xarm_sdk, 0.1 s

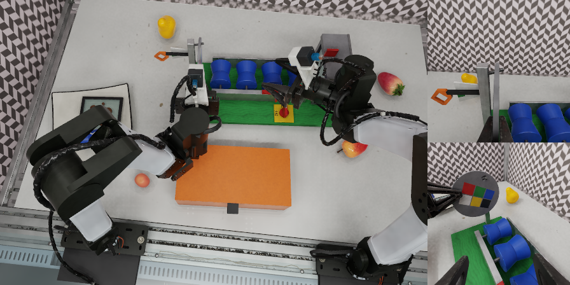R 407 -61 155, 40 89 -20, 91 -41 1, 70. L 380 117 160, 100 7 -6, 7 -100 0, 5. Camera -11 50 799, 33 2 -94, 10 -99 1
right.set_servo_cartesian([407.4, -60.9, 154.6, 178.4, -78.5, 67.3])
right.set_gripper_position(645)
left.set_servo_cartesian([379.9, 117.2, 159.9, 179.9, -86.7, 4.0])
left.set_gripper_position(47)

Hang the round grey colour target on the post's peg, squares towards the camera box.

right.set_servo_cartesian([407.3, -60.9, 154.7, 178.4, -78.5, 67.3])
right.set_gripper_position(648)
left.set_servo_cartesian([380.0, 118.5, 157.9, 177.6, -87.0, 6.3])
left.set_gripper_position(0)
